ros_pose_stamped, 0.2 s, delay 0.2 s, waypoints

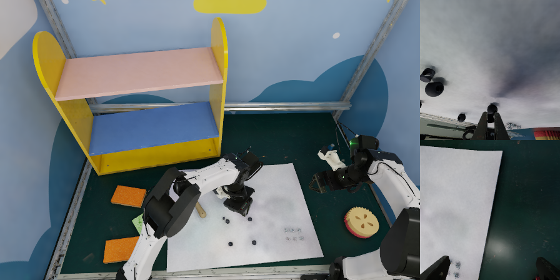R 293 -323 118, 27 25 -93, 26 -95 -18, 92. L 234 -49 37, -26 -29 -92, 76 -65 -1, 8. Camera -123 97 875, 64 -3 -77, -3 -100 2
right_pose: {position: {x: 0.2934, y: -0.3230, z: 0.1182}, orientation: {x: -0.976, y: -0.114, z: -0.152, w: 0.110}}
right_gripper: {position: 0.0916}
left_pose: {position: {x: 0.2339, y: -0.0492, z: 0.0365}, orientation: {x: 0.890, y: 0.412, z: -0.181, w: 0.077}}
left_gripper: {position: 0.0080}

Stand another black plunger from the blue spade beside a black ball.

right_pose: {position: {x: 0.2930, y: -0.3225, z: 0.1181}, orientation: {x: -0.976, y: -0.110, z: -0.152, w: 0.109}}
right_gripper: {position: 0.0922}
left_pose: {position: {x: 0.2338, y: -0.0512, z: 0.0265}, orientation: {x: 0.889, y: 0.415, z: -0.179, w: 0.075}}
left_gripper: {position: 0.0049}
